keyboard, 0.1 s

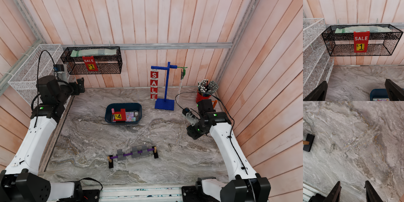R 208 706 375, -16 94 29, 83 -3 55, 38. L -386 504 550, -4 23 97, 100 -1 4, 90. Camera 893, 0 77 64, 100 0 0

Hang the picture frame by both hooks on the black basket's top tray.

R> a6 f3 s2 q3 x1 L> r2 s1
